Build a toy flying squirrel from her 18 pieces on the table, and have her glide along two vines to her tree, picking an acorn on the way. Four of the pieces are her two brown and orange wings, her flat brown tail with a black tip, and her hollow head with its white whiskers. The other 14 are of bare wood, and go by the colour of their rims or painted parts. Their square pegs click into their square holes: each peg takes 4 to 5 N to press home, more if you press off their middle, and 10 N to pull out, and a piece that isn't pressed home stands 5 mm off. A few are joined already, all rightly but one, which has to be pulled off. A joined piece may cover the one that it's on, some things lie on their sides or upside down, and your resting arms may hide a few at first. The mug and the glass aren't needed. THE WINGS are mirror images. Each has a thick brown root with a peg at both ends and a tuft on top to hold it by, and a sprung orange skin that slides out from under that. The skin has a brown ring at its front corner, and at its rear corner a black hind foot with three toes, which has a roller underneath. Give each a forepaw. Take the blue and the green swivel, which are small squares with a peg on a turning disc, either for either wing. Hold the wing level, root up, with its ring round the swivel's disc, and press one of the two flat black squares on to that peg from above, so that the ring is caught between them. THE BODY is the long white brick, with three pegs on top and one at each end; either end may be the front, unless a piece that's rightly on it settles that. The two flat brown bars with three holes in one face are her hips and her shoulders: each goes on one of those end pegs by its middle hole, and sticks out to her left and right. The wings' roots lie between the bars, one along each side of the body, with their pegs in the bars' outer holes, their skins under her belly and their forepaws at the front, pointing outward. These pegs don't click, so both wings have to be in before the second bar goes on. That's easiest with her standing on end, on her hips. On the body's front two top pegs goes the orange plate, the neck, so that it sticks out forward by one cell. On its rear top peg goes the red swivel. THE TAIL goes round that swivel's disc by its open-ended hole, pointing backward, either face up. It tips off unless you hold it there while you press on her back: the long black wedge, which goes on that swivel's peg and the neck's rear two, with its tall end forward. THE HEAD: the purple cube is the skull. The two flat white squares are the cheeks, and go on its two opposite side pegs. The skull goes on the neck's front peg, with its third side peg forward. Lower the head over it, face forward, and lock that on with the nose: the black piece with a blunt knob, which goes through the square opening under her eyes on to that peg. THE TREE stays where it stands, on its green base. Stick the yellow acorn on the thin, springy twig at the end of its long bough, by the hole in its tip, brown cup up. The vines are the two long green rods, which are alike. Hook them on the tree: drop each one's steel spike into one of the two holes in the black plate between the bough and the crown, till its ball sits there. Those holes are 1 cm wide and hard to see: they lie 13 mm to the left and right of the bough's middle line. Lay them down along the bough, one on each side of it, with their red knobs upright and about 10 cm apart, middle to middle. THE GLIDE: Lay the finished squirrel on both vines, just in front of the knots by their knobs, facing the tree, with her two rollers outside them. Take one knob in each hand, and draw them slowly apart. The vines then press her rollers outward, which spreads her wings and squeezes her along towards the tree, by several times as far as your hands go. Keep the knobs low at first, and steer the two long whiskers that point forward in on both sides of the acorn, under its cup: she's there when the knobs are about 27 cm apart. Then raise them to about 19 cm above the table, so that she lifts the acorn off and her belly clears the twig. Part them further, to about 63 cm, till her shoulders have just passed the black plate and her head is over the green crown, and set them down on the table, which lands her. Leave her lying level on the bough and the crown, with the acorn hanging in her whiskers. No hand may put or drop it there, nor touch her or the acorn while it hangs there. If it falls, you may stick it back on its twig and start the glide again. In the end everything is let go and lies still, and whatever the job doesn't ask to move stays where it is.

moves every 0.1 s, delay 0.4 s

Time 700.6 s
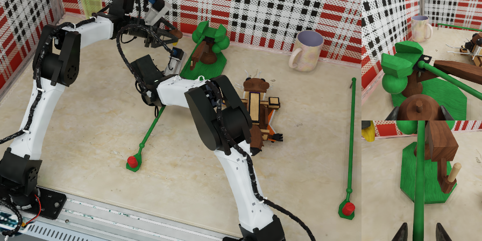C550 R501717473539550578590498456031 L498703510596528504505498400045

R530439476507500503500
R545440480507500504500
R557445484506499503500
R561449488505498503500
